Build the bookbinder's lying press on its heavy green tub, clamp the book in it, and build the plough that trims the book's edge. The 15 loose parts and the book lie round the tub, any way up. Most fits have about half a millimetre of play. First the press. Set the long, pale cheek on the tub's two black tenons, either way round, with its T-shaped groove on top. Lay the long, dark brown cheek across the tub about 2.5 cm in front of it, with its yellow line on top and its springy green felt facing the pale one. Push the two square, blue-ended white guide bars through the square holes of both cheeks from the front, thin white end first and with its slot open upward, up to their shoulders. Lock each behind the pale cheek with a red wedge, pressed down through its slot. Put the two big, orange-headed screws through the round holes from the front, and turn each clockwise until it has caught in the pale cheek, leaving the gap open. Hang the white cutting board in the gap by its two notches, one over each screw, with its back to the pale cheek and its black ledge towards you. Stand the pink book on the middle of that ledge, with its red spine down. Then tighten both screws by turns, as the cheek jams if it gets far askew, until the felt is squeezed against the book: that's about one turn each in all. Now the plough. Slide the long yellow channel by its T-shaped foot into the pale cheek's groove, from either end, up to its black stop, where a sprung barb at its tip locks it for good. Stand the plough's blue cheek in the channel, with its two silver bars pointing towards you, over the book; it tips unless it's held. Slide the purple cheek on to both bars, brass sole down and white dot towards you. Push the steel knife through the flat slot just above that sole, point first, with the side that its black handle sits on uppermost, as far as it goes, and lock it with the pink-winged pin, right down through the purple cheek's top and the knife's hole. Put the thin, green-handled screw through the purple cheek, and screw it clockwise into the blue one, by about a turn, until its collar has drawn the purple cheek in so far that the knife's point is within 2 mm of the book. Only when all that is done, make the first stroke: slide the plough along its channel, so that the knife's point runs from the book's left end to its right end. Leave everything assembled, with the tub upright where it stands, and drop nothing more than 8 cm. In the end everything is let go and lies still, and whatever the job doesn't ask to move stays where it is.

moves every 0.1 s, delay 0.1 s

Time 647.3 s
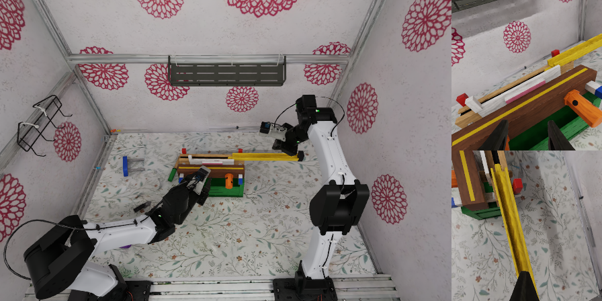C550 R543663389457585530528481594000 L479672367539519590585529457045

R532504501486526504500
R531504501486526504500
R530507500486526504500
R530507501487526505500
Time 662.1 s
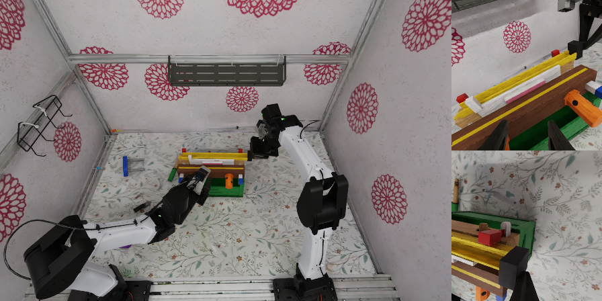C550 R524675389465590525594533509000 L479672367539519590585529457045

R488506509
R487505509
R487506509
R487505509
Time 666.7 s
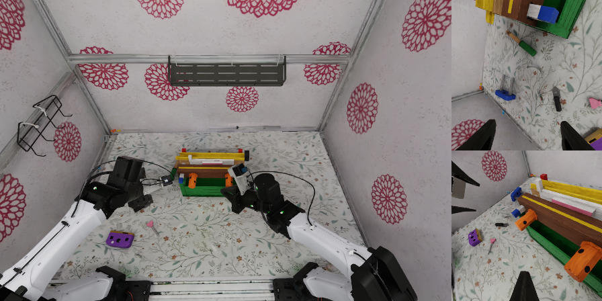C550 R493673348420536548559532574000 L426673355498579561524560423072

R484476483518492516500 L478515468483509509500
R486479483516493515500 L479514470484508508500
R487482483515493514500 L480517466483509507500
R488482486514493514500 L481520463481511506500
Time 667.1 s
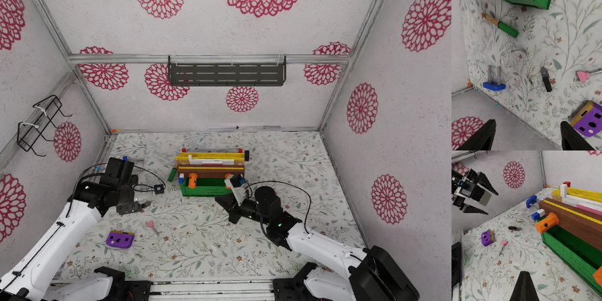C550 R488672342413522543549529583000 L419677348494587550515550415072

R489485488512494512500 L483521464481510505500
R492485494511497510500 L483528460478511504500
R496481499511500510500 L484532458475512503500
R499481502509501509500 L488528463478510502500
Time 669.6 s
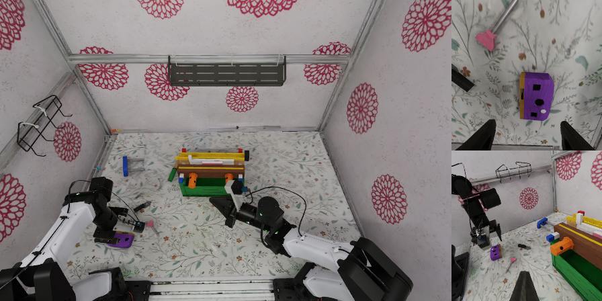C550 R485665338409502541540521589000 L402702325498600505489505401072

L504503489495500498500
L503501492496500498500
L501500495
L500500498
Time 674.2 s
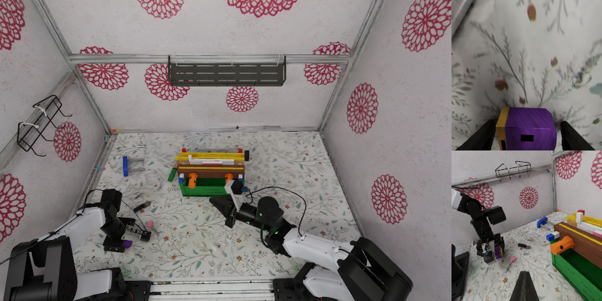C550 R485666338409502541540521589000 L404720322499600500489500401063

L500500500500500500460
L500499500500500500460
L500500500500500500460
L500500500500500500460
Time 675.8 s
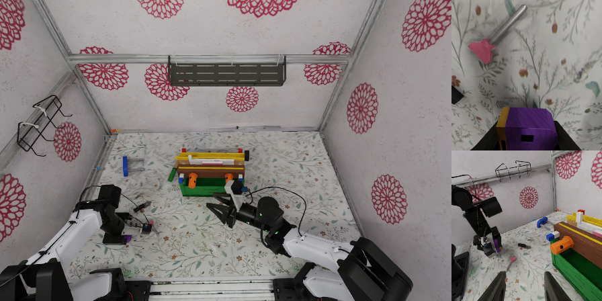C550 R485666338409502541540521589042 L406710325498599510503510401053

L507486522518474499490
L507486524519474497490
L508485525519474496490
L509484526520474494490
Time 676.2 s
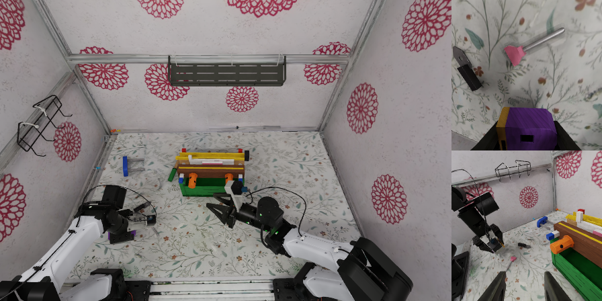C550 R485666338409502541540521589042 L409707329496597522525523406053

R501498501 L510484527521474493490
L511483528521474491490
L512481529521475490490
L513479530521475488490
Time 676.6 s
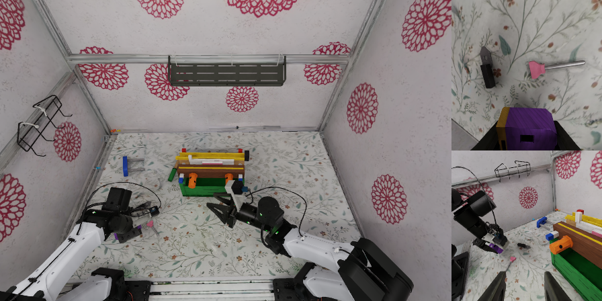C550 R485666338409502541540521589042 L414705333496594534547532418053

L514478530522476487490
L515477529522476485490
L515476529522477484490
L516474529522477482490
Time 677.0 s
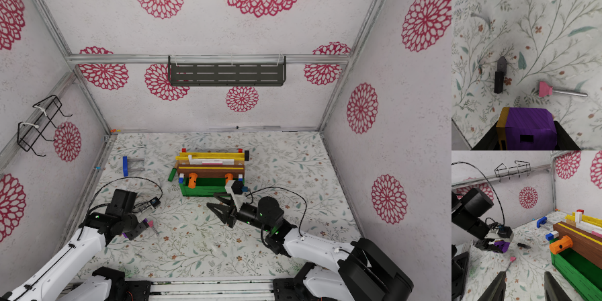C550 R485666338409502541540521589042 L419702337499589546566535434053

L517473529522478481490
L518471529521479480490
L518470529521479479490
L519468529521480477490
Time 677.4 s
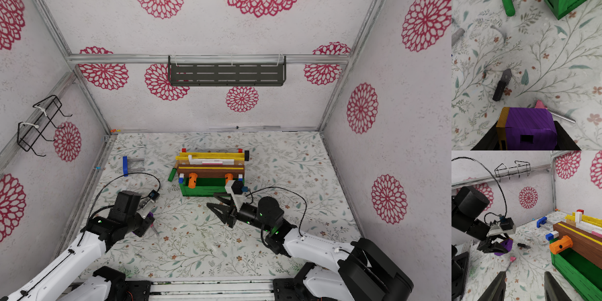C550 R485666338409502541540521589042 L424699340504583556583529452053

L520468527521480476490
L520466526520481475490
L521464526520481474490
L521462526519482473490
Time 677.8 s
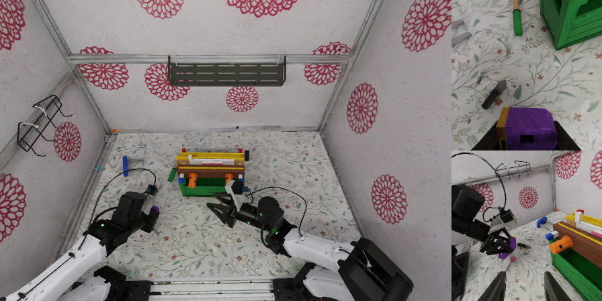C550 R485666338409502541540521589042 L430696343509576564594515469053

L521461525519483472490
L522460523518483471490
L522460522518484471490
L523458521517485470490
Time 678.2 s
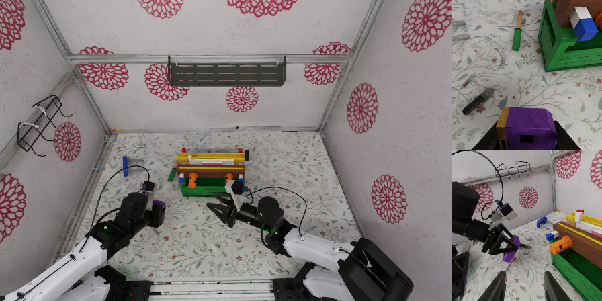C550 R485666338409502541540521589042 L436692346516568572598495483053

L522457520516485469490
L522457519515486468490
L523458518515487468490
L522460517513487468490
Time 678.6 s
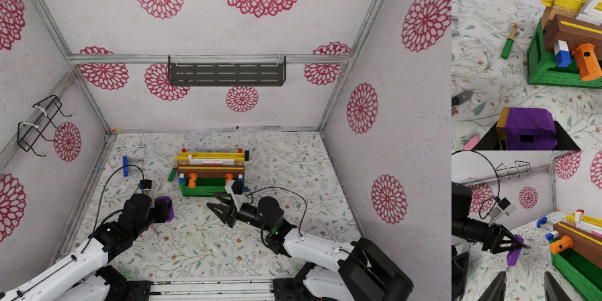C550 R485666338409502541540521589042 L442688348523560577596472494053

L523460516512488468490
L523459516512488467490
L523458515511489467490
L522457513511490466490
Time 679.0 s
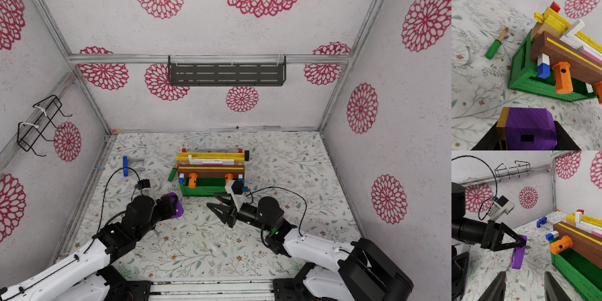C550 R485666338409502541540521589042 L448684349530551581586449501053

L522454512511490465490
L521454510510491465490
L520455510509492467490
L515459510509493472490
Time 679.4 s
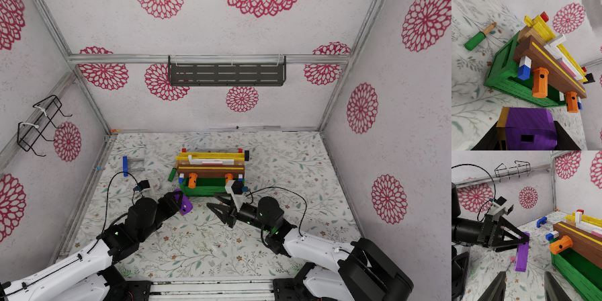C550 R485666338409502541540521589042 L454679350536542583569428506053

L513461509509494475490
L512464507508494478490
L511465506508495479490
L509467507508496482490
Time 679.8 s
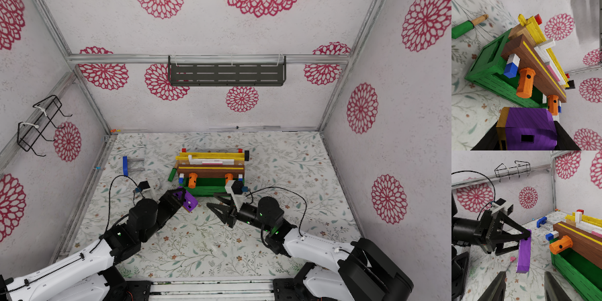C550 R485666338409502541540521589042 L458676350540536584555417510053

L508466507509496483490
L508466507509496483490
L507468506509496485490
L506469506509496486490
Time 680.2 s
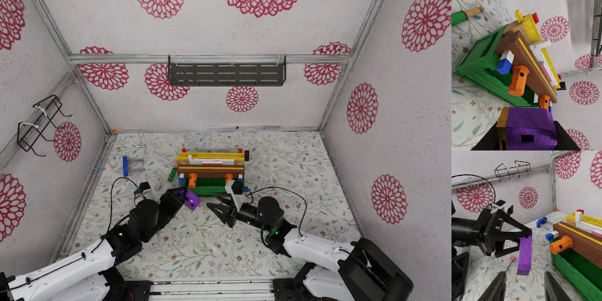C550 R485666338409502541540521589042 L460674350542533585547412511053

L506470507509496487490
L505471507508497489490
L503471506509497490490
L503471506509497491490
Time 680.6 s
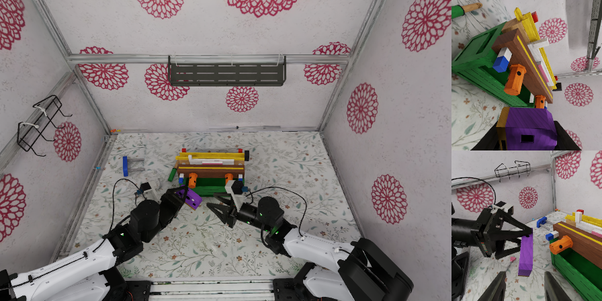C550 R485666338409502541540521589042 L461674350542531585543410512053

L503471506509497491490
L503471506509498492490
L503473505509498492490
L502476505508499493490
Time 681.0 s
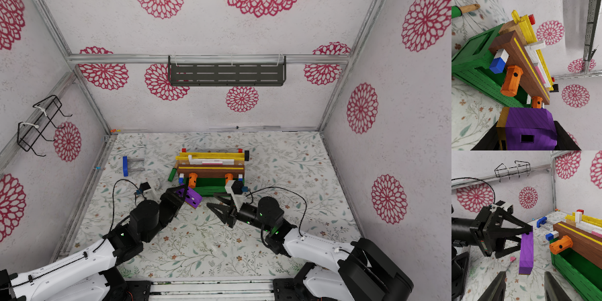C550 R485666338409502541540521589042 L461672351542529586540409511053

L502480503506499495490
L502486502504500496490
L501491501502500498490
L501493501
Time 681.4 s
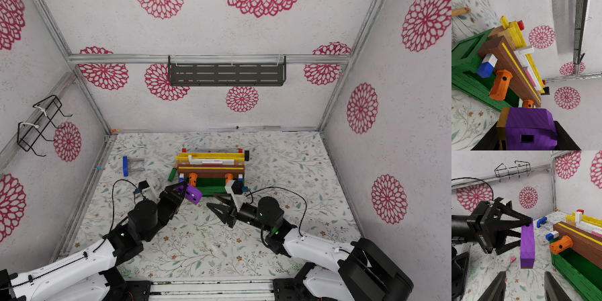C550 R485666338409502541540521589042 L461668352542523588536407507053

L501495500
L501495500
L501497500
hold
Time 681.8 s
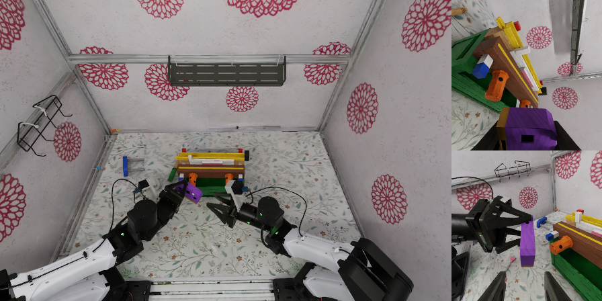C550 R485666338409502541540521589042 L462667352542521588535407506053

hold
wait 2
R493494502501500501500
R487489504503499502500
R479488510503499502500
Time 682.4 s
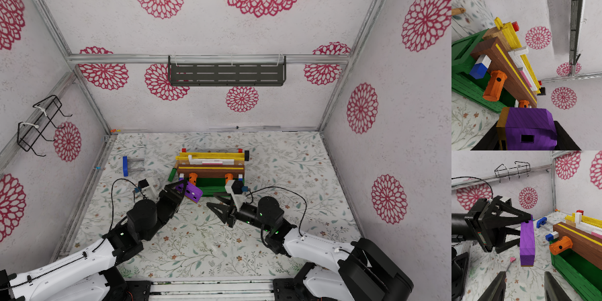C550 R484664339409501541541521589042 L462666352542521588535407505053

R474492514
R472498513
R474500511500500501500
R482501506
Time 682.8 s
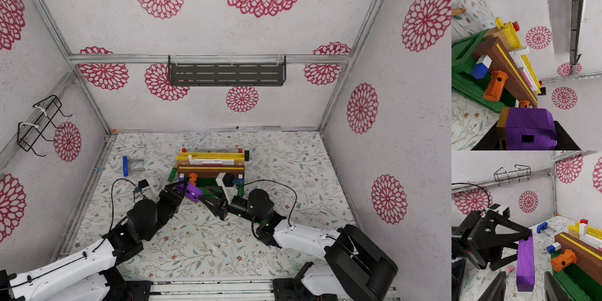C550 R477663343409501541540521589042 L462666352542521588535407506053

R484500505
R485499504
R486499504
R488501503
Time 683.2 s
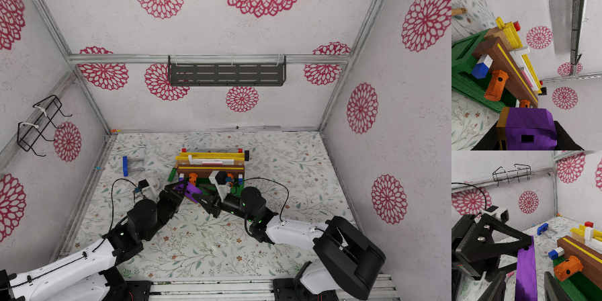C550 R473663345409500541540521589042 L462667352542522588536407506053

R489501503500499500500
R490502501
R494504501499499499500
R498509499
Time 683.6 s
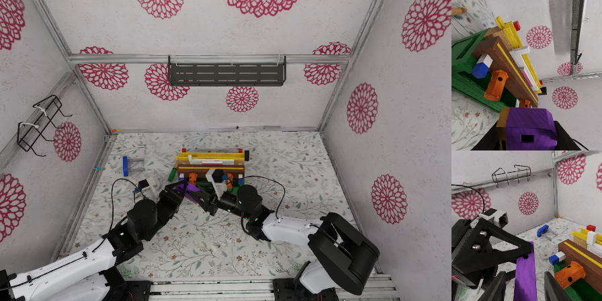C550 R471662347409500541540520589042 L462667352542522588536407506053

R500512500498500497500
R500514500498501497500
R500514499498500497500
R500513499498500497500
R500513499498500497500
R499513498498500497500
R499513498498500497500
R499513498498500497500
R500512499498500497500
R500511499
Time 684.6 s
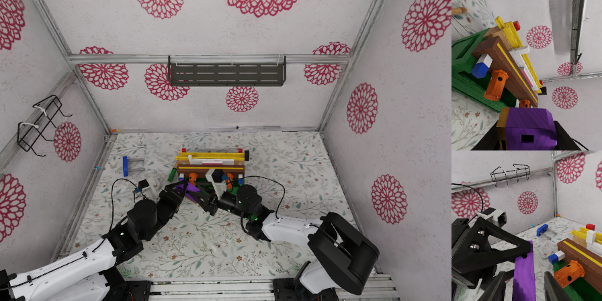C550 R471663347409501541541521589042 L462667352542522588536407506053

R500509499
R500505499
hold
hold
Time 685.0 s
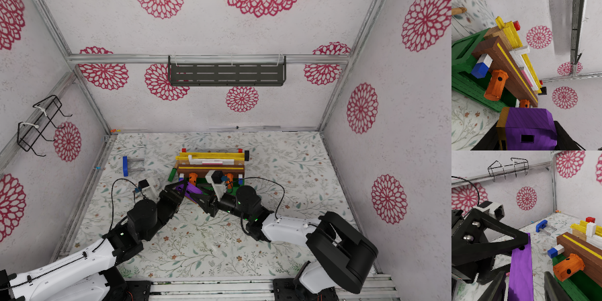C550 R471666347409504542541522588042 L462667352542522588536407506053

hold
hold
R499499500500500501460
R499499500500500501460
R501499502500501501480
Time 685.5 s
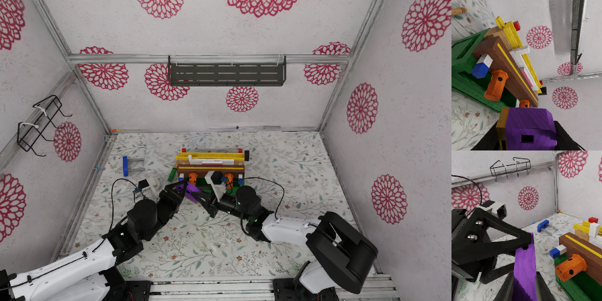C550 R471666346409504541540521589022 L462667352542522588536407506053

R501499502500501500480
R501499502500501500480
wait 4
L500500500501500500514
L500500500501500500514
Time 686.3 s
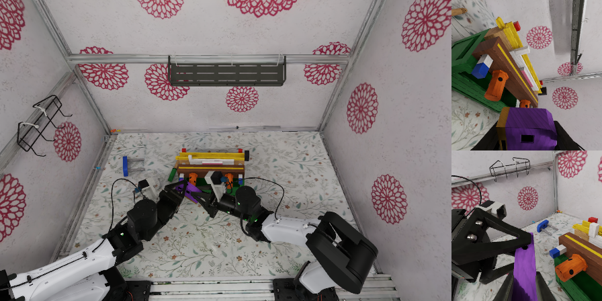C550 R470666346409504541541521589022 L462667352542522588536407506053

L500500500500500500513
R500496499 L500502500
R499496499 L500503500
R499496499 L499503500
R499496499 L491503488499499503500
R500496500 L484502477499499505500
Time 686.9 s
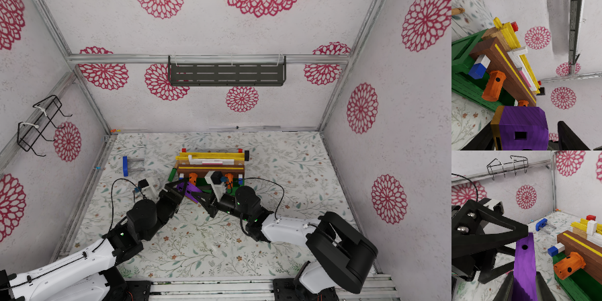C550 R471667346409505542542522588022 L462666352542521588535406505066

R505497499503496496490 L478495482502497509500
R510501498504493490490 L475491494505494513500
R516501499505490485490 L475505513504491522500
R519490497508487485490 L477519525501490529500
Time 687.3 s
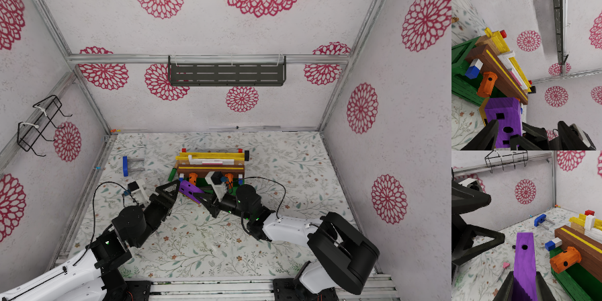C550 R473670347409511541542519589022 L457657346541514590536407498066

R520482494509483485490 L475525532500490532500
R522482490509480485490 L476527533500491532500
R523489487506477485490 L475524532500493532472
R523497485503474485490 L475519532501495530472
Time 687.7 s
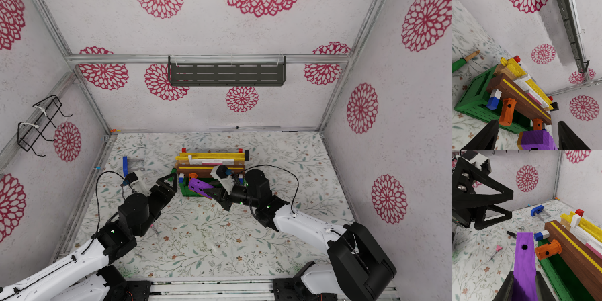C550 R481667350409524533536506593022 L450662356526523594559419503060

R519498486500472488490 L474516533501495529485
R515496487499471493490 L474518533499496529500
R508497486498476497490 L481516523499498523500
R503499490498480499490 L480516522498498522500
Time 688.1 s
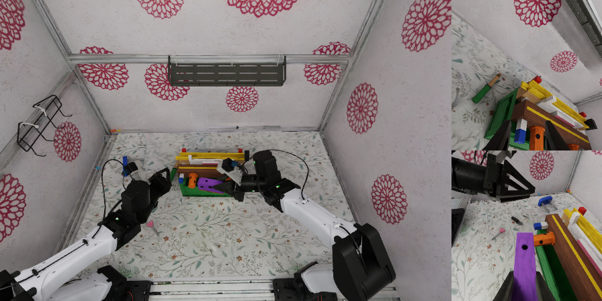C550 R489666352408535517519500598022 L441666367513527595577437508039

R499497496500483501490 L476518523498497522500
R497492501501486503490 L477518522497497520500
R498490499501490504490 L474521522496497520500
R498490493500491504490 L472520523495498521500
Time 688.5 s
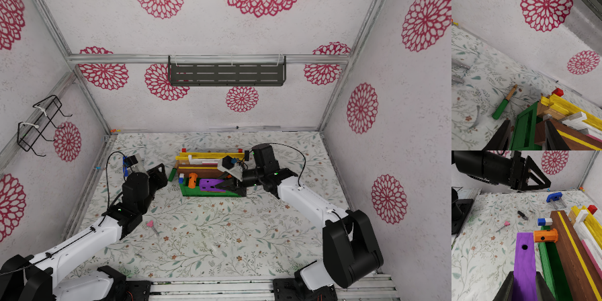C550 R489668354408538507508500600022 L434670374504530595587452512039

R497488490499492505490 L472519523495497520500
R497488492499493505490 L471522522494498520500
R497488493499494505490 L470524520494498520500
R498489493498495505490 L467526520493498520500
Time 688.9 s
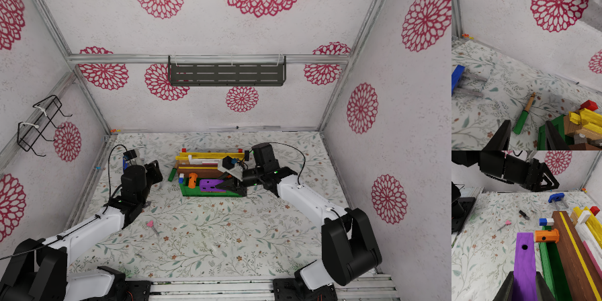C550 R489668354408538505505499600022 L425674381494533594593468517039

R498490494498495504490 L466527519493498519500
R499493495499496503490 L466527519492498519500
R499495497499498502490 L464527518492498519500
R500499498 L474522513493499515500
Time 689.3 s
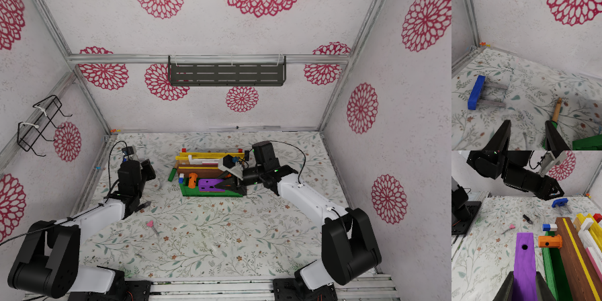C550 R489665353406535501501500600022 L414680388484537591596486523039

L473523511493500514500
L470525511492500514500
L463529513491499515500
L471527509492499512500
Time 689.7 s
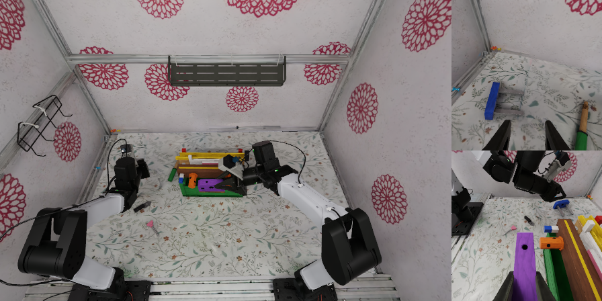C550 R489665352406534500500500600022 L405685393477539589597500525039

L472528507491500512500
L473528507492500511500
L470529507492499511500
L473529505492499510500
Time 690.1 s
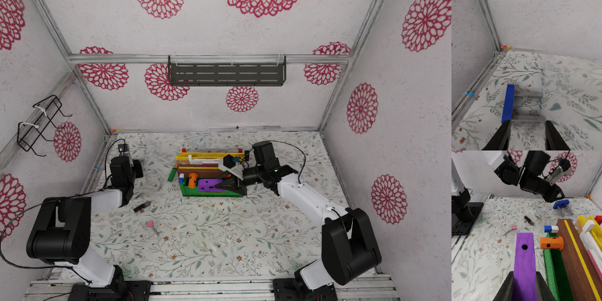C550 R489665352406534500500500600022 L395691396471541586596511527039

L481527502492499507500
L486524500493499505500
L489524498493499503500
L490525496493499502500
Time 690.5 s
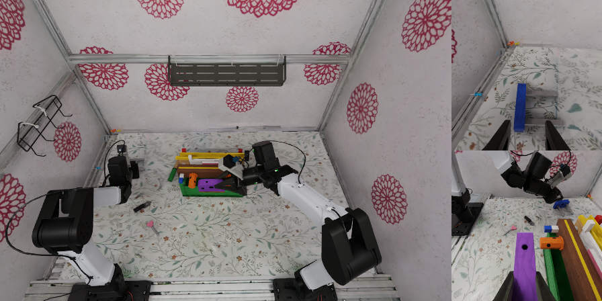C550 R489665352406534500501501600022 L390695398467543584594519527039

L490524496493498502500
L491523496494498502500
L491523496494498502500
L491523495494498501500
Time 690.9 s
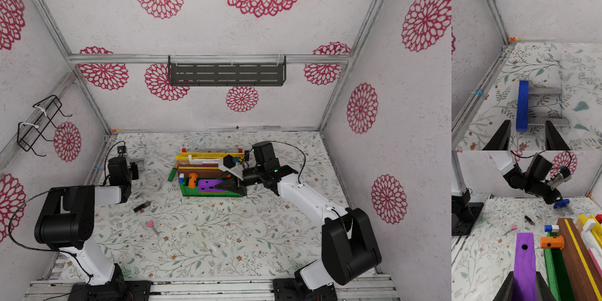C550 R489665352406534500501501600022 L388698398466545583594521527039

L491522495494498501500
L492519495495498501500
L494517495495499501500
L495516495495499501500
